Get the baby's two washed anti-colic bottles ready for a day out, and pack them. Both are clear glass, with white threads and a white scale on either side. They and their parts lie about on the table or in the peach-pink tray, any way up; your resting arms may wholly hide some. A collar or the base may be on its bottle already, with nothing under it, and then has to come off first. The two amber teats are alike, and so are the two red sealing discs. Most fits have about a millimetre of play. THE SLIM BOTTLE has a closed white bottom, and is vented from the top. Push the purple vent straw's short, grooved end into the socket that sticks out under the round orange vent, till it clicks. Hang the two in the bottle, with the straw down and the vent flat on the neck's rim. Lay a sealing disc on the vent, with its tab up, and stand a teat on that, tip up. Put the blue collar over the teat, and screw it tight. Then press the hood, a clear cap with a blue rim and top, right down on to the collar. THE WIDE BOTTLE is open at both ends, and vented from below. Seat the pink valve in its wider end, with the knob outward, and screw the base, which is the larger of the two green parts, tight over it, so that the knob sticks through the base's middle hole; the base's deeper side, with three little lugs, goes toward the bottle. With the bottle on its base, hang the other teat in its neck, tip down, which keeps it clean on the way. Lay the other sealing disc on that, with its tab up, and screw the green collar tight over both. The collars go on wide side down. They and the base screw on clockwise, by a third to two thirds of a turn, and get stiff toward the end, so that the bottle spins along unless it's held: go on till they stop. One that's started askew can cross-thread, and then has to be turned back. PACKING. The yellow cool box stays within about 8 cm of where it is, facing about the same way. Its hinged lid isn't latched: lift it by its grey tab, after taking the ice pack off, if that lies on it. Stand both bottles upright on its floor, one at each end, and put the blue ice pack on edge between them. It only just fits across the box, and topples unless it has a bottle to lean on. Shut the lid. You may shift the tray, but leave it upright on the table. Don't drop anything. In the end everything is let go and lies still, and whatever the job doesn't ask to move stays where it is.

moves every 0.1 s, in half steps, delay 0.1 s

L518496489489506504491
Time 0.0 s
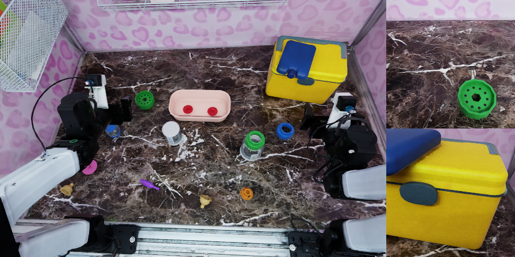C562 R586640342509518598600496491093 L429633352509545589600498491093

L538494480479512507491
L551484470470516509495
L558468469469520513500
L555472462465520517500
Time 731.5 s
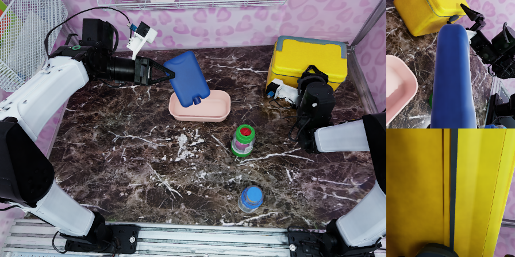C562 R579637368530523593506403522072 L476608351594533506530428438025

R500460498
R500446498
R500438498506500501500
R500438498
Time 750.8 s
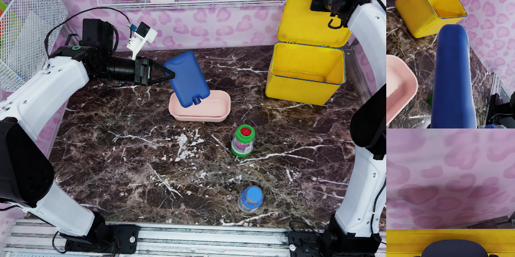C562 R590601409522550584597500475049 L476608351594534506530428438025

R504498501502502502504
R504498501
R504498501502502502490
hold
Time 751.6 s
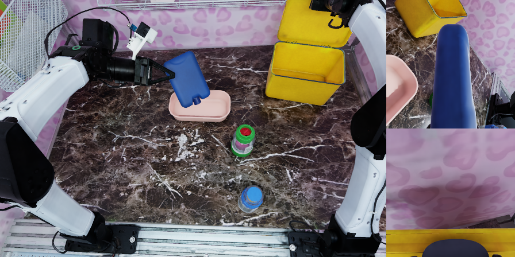C562 R590601409521550584596503474058 L476608351594534506530428438025

R498498502499498494500
R494500501499496494500
R494500501499496494500
R494500501499496494500
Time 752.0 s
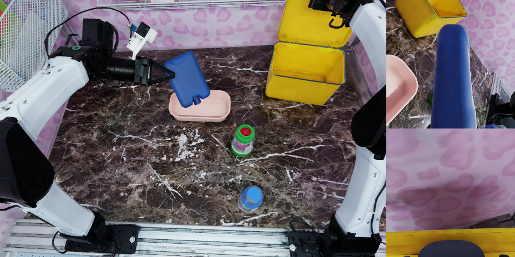C562 R591601409522550584596504473064 L476608351594534506530428438025

R496500501499498494500
hold
hold
hold
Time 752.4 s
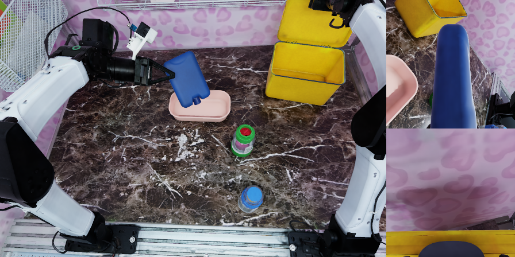C562 R591601409522549584597502474064 L476608351594534506530428438025

hold
R492498476498496500518
R481496454498492500518
R467496430496482499510
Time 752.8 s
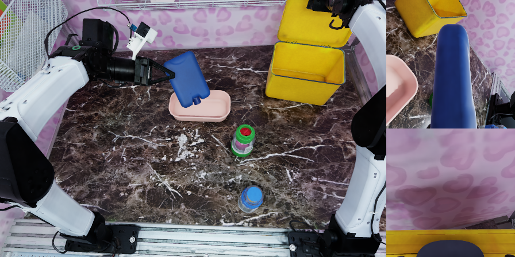C562 R591603408522551583597501474077 L476608351594534506530428438025

R452472419502474498500
R457452442510474500500
R454462448510470500500
R450486447504464501500
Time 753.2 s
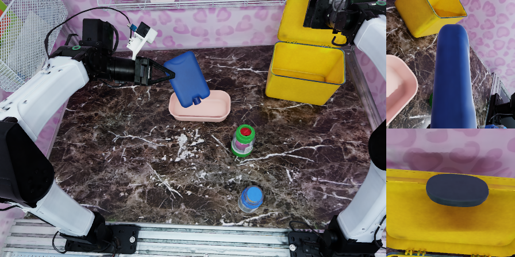C562 R587605396516554583598498482081 L476608351594534506530428438025

R450510443498464500500
R445512438498460500500
R443504436500458500500
R447500441500460500500
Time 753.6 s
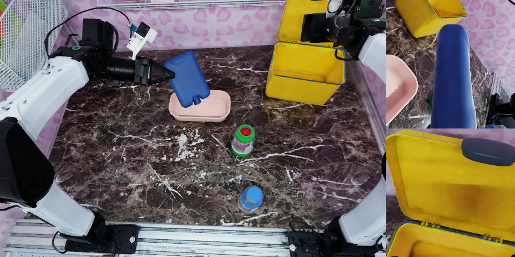C562 R581609387504557582600497498081 L476608351594534506530428438025

R445498438500458500500
R442504434500458500500
R446510435498460502500
R444510432498458502500
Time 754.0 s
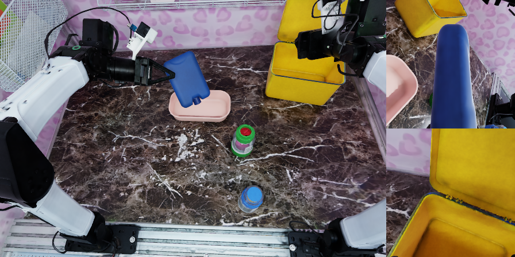C562 R575612378490559580599496515081 L476608351594534506530428438025

R442512430498456502500
R446514433496460501500
R442516430496458501500
R441518426494456501500
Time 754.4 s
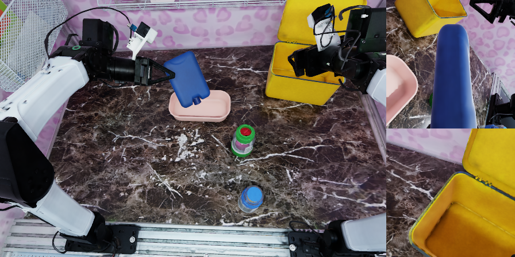C562 R569615369477561576595495532081 L476608351594534506530428438025

R443524424492458501500
R440526419490458500500
R439530415488456502500
R442530418488458502500
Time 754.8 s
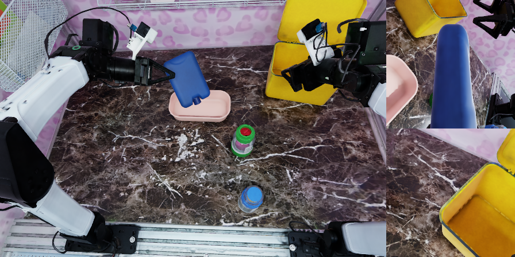C562 R562619360466563570587494548081 L476608351594534506530428438025

R443532414488458502500
R442534410486456502500
R445530414486460502500
R443530412485458504500
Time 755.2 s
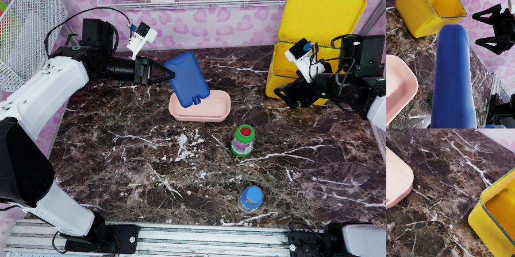C562 R555623350456567560577494563081 L476608351594534506530428438025

R444534408485456504500
R448534410485460504500
R446534406483458503500
R448530409485460504500
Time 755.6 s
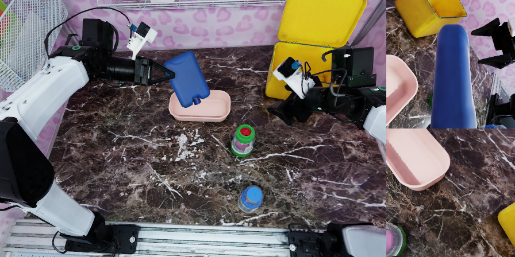C562 R549628341447570549565495576081 L476608351594534506530428438025

R452528411485462504500
R463520429485472504500
R470516436487476506500
R471514441487478506500
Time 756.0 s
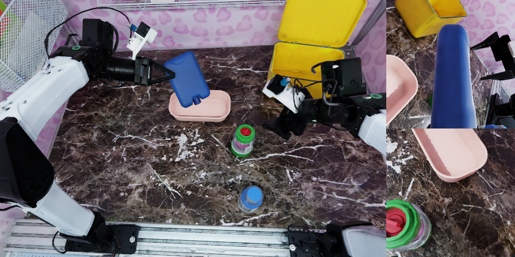C562 R543632333442572538552496585081 L476608351594534506530428438025

R471516441485478506500
R473512443485480506500
R478512448487484506500
R481510452487486506500
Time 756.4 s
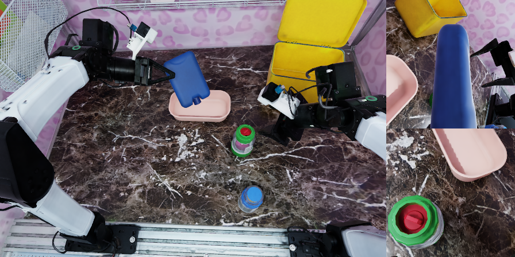C562 R540633329440573533545497589081 L476608351594534506530428438025

R483510453487488508500
R481506454487488508500
R481508452487486508500
R481506454487488508500
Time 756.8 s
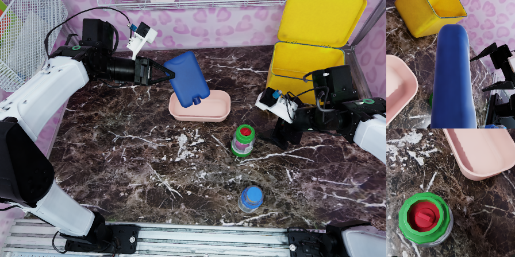C562 R539635327439574530542498591081 L476608351594534506530428438025

R484504459487490508500
R488504464487492508500
R489502466487494508500
R491502466487494508500
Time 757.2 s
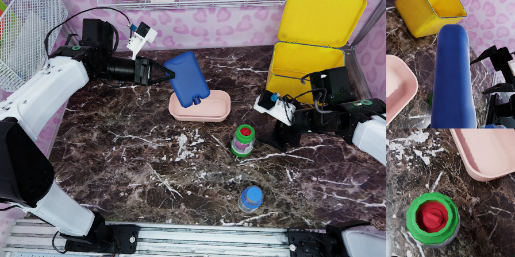C562 R538635325439574528540498592081 L476608351594534506530428438025

R491502466487494508500
R491502468487494508500
R492500472489496506500
R495500481493498505500
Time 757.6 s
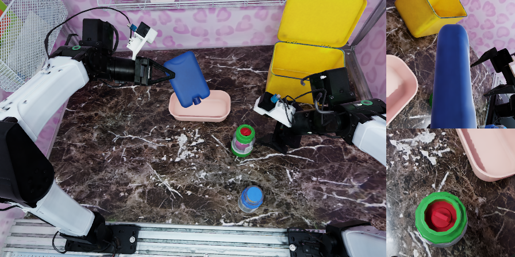C562 R538635323437573525538501592081 L476608351594534506530428438025

R498500489
R499500496
hold
hold
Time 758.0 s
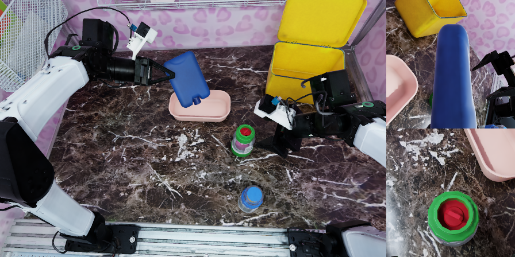C562 R537635321435573522537504593081 L476608351594534506530428438025

hold
R489512508500494498500
R478526513500488498500
R471532516500486498500
R470532522502488498500
R474520522506492501500
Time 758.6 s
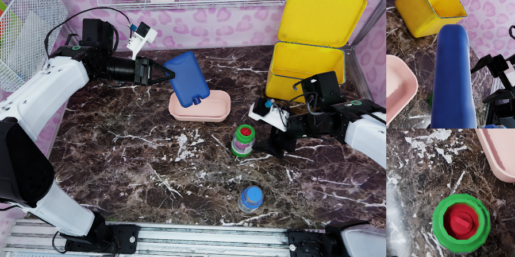C562 R534639321435574517533507594081 L476608351594534506530428438025

R476516522508496501500
R480516521508498501500
R483518519
R487520516
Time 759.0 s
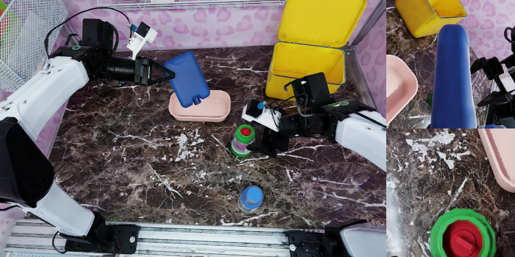C562 R530641322434573516529505596081 L476608351594534506530428438025

R489518516
R489520516
R489520516
R492520515
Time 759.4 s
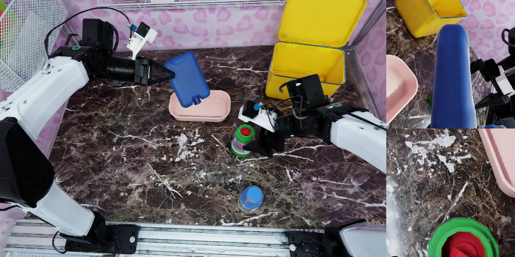C562 R528643323433572516528505596081 L476608351594534506530428438025

R495518515
R498514514
R500514514
R502514512
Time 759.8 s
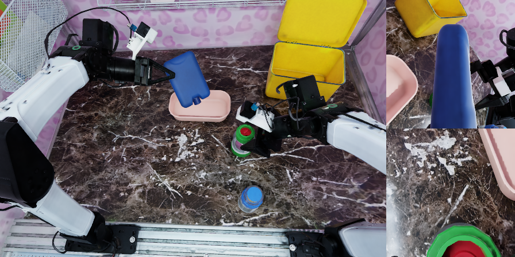C562 R527644323432572516528505596081 L476608351594534506530428438025

R502514511501504496500
R504514511501504496500
R504514511501504496500
R505512509
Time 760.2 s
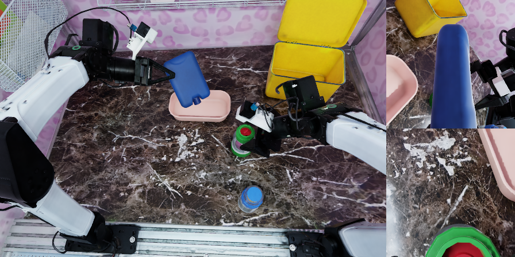C562 R527644324433572516529505596081 L476608351594534506530428438025

R503506507
R501502504
hold
hold
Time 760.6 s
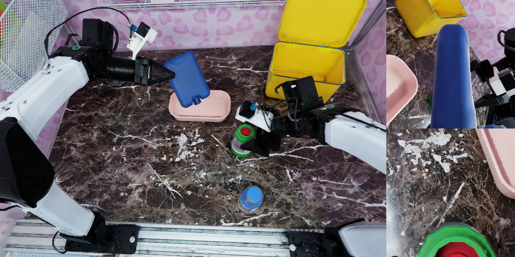C562 R527646324434573518530504595082 L476608351594534506530428438025

R500500500500500500460
R500500500500500500460
R500500500500500500460
R500500500500498500460
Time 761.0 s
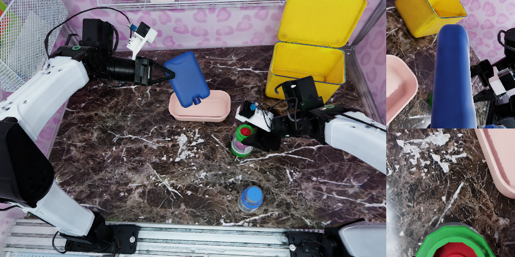C562 R527646325434573518530504595053 L476608351594534506530428438025

R498500500500498500460
R500500500500500500460
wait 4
R503474505500502500490
R506448511500504500490
R518418529500514500490
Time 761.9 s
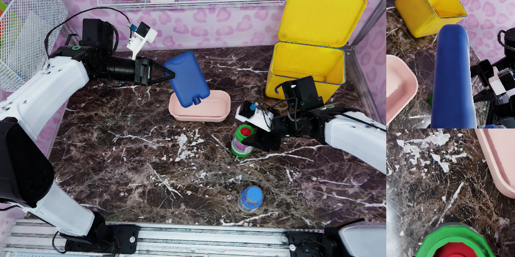C562 R528645324435574517530505595053 L476608351594534506530428438025

R526390551504520503490
R541374571506532503490
R552372581504540503490
R556378582502544502490
